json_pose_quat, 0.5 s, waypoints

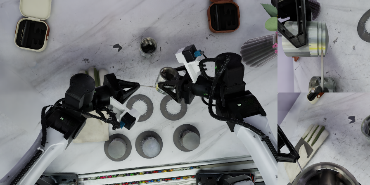R 347 -86 154, 24 84 -49, 62 -52 -59, 59. L 326 8 150, 29 -86 -41, -59 18 -78, 2. Camera 274 12 865, 5 -2 -100, -1 -100 2
{"right": {"position": [0.347, -0.086, 0.154], "rotation": [0.430, -0.830, -0.237, -0.265], "gripper": 0.059}, "left": {"position": [0.326, 0.008, 0.150], "rotation": [0.057, 0.349, -0.764, 0.539], "gripper": 0.002}}

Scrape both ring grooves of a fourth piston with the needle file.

{"right": {"position": [0.339, -0.086, 0.150], "rotation": [0.347, -0.887, -0.164, -0.257], "gripper": 0.019}, "left": {"position": [0.323, 0.014, 0.154], "rotation": [-0.018, 0.404, -0.762, 0.506], "gripper": 0.000}}
